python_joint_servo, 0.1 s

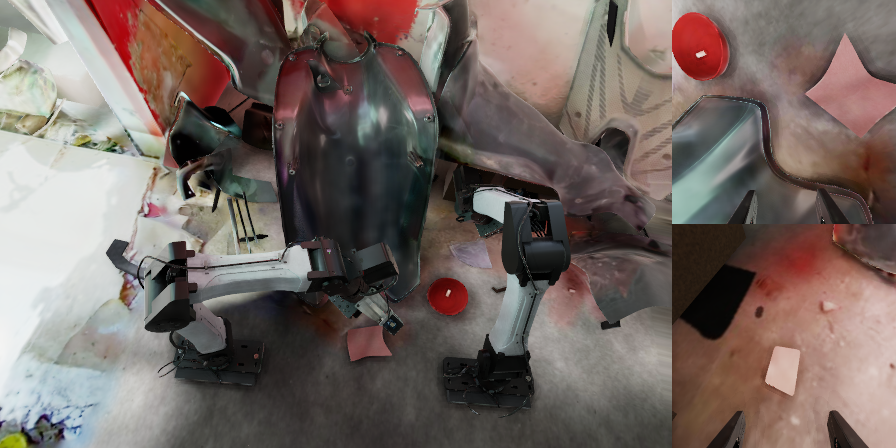R joints 7 117 71 -31 45 76, 409 -377 43, 25 -69 -68, -95 -30 -5, 56. L joints -72 86 71 -52 -2 62, 114 -19 158, 16 -35 -92, -70 62 -35, 40. Camera -198 40 990, 51 2 -86, 8 -100 2
right.servo_j([0.131, 2.035, 1.240, -0.546, 0.792, 1.323])
right.gripper.move(0.056)
left.servo_j([-1.256, 1.505, 1.235, -0.909, -0.040, 1.076])
left.gripper.move(0.040)

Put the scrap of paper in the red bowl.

right.servo_j([0.131, 2.041, 1.250, -0.571, 0.806, 1.328])
right.gripper.move(0.057)
